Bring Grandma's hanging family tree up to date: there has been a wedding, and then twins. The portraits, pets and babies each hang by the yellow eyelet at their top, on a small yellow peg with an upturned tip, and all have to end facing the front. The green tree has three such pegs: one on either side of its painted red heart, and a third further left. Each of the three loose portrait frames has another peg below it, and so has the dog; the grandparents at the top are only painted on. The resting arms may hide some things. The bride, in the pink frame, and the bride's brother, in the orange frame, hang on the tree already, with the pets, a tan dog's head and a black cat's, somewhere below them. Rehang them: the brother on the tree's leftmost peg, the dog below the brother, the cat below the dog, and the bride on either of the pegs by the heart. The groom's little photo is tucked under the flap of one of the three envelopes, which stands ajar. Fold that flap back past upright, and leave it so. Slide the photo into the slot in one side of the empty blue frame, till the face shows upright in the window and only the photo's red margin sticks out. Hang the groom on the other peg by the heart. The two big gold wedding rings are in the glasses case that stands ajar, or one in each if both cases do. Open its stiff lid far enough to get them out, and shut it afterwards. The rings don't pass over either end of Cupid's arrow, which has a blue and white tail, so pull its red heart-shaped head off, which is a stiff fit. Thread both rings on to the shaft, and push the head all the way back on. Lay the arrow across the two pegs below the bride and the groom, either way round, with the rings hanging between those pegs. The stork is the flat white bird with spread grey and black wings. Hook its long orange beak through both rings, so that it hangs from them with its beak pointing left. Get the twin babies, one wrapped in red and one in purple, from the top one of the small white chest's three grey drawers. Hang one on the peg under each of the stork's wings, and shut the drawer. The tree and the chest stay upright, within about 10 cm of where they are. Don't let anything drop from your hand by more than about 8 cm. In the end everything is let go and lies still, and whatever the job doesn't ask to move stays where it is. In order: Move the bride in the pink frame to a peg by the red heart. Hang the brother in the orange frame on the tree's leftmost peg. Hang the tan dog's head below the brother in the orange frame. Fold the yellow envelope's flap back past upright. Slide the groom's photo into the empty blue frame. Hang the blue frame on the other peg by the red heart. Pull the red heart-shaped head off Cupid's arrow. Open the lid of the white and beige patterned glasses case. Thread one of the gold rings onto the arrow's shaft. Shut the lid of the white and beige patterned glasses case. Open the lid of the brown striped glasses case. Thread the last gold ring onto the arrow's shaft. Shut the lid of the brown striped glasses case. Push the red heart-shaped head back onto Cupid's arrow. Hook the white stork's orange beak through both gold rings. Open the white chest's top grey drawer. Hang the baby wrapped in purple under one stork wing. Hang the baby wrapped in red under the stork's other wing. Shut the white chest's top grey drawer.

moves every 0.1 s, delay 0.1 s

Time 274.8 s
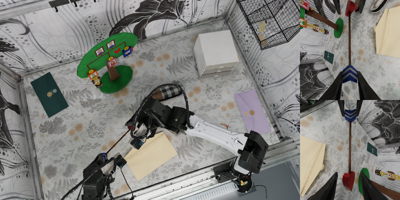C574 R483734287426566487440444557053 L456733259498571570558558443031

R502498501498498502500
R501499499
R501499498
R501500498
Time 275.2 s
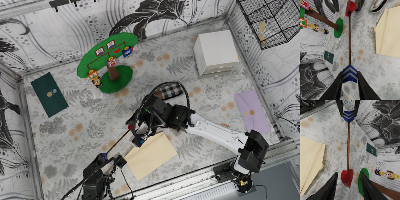C574 R483733288425565486440443557053 L456733259498571570558558443031

R501501498
R501501499
R501501499
R501501499
R501501499
R501501499
R501501499
R501501499
R501501499
R501501499
R501501499
R501501499
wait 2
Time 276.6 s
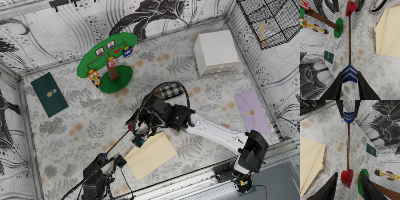C574 R483733288425564485440443557053 L456733259498571570558558443031

hold
hold
hold
R500499500500500500460
R500499500500500500460
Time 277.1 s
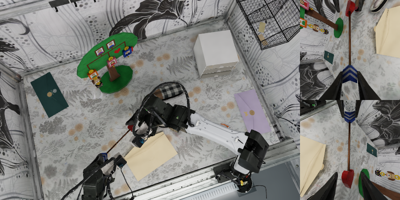C574 R483734288425565485440444557053 L456733259498571570558558443031

R500499500500500500466
R500499500500500500486
R500499500500500500489
R500499500500500500490
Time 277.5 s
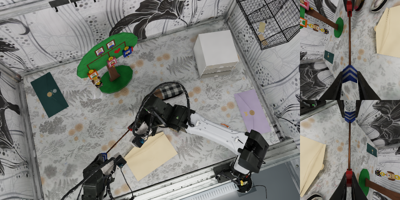C574 R483734288425565485440444557012 L456733259498571570558558443031

R500499500500500500490
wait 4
R503499503
R507499506
R510499509
R512500511
R513501513
R514503516 L499502499
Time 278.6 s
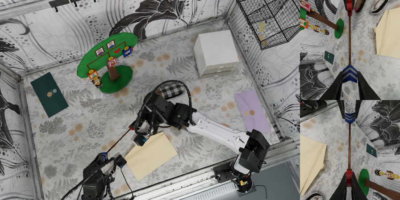C574 R485733289425564483440444557012 L457733260498570571558558443031

R511504511 L499503499
R509504506 L499502499
R509504503
R509503504
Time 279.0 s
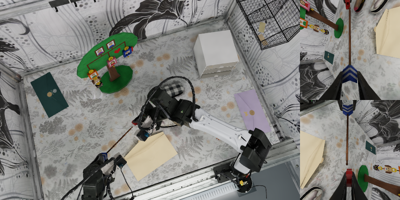C574 R488733293424564486441443557012 L456733259498571570558558443031

R510503505
R510503504
R509503503
R507504501
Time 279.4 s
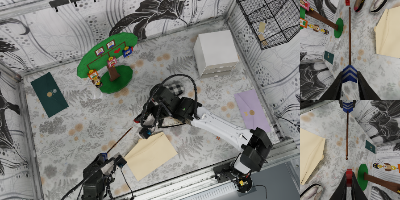C574 R490732296424564486441443557012 L456733259498571570558558443031

R506504500
R504504499
R504504498
R504504499
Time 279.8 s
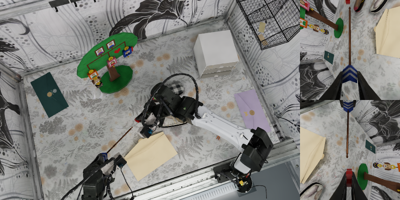C574 R490733296424564486441443557012 L456733259498571570558558443031

R504503499
R503503499
R503503499
R503503499
R503503499
R503503499
R503503499
R503502500
R502501500
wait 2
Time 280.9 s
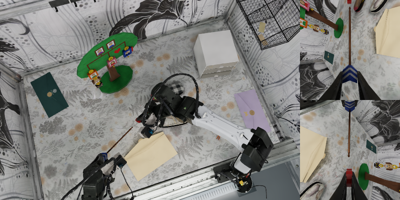C574 R491733296425564485440444557012 L456733259498571570558558443031

hold
R511504503501503498490
R521507507502505496490
R532511512503508495490
R537512517505510493490
R540515518506511492490
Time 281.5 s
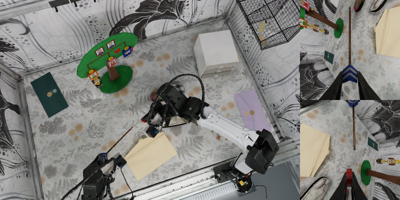C574 R498735297426566488441446560012 L456733259498571570558558443031

R540516519506512492490
R541518519506512491490
R542518519506512491490
R530514516505509492490
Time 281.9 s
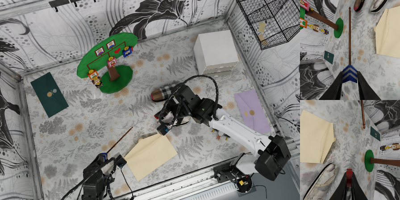C574 R512739301430571499445447564012 L456733259498571570558558443031

R531514515505509492490
R533515516506509492490
R541519517506511491490
R532514515505509492490
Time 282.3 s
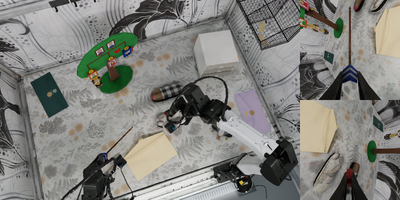C574 R523742305435575508447448567012 L456733259498571570558558443031

R531513516505508492490
R533514516505509491490
R541519518505511490490
R533515514504508492490
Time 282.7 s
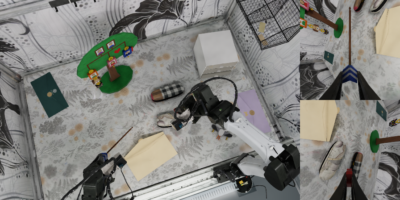C574 R533746309440579516451448570012 L456733259498571570558558443031

R533514514504508492490
R535514515504508491490
R541517516505510490490
R532514513504508491490
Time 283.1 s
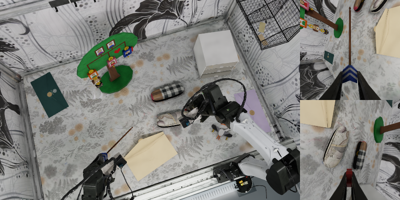C574 R544749313447581524454449573012 L456733259498571570558558443031

R533514513504508491490
R535514516505508491490
R543516518505510491490
R532513515505508492490
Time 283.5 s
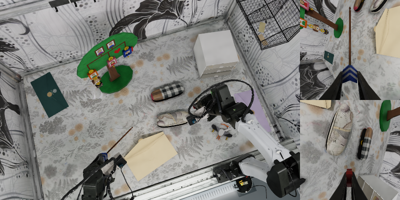C574 R556753316455584530458450576012 L456733259498571570558558443031

R531511516506508492490
R533511518506508491490
R542514520506510491490
R533511517505508492490
